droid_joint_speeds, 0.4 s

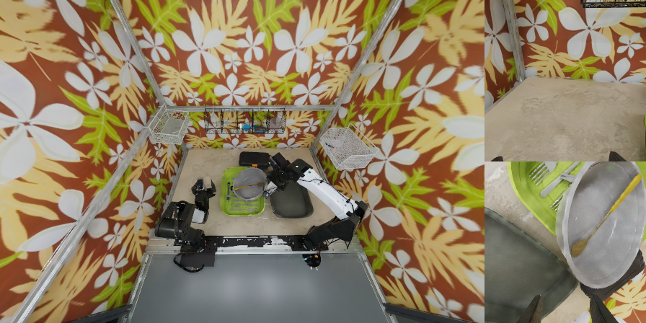R joints 39 86 91 -75 -1 -101, 253 -98 229, 24 22 -94, 61 73 32, 42. L joints -7 85 7 68 -18 -3, 339 313 111, 97 19 -18, 19 -98 -1, 93. Camera -119 64 893, 63 0 -78, -1 -100 0

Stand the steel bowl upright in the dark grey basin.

[0.05, -0.02, -0.03, 0.05, 0.03, -0.09, 0.55, 0.00, 0.00, 0.00, 0.00, 0.00, 0.00, 0.00]
